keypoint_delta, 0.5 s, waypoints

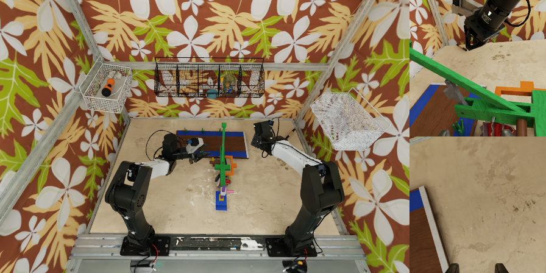R 311 748 577, 24 72 65, 92 5 -40, 28. L 15 699 486, 96 13 26, 23 17 -96, 42. Camera 874, 1 78 63, 100 -1 0

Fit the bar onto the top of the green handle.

R567535544545471516545469496 L505494519504466493500501503
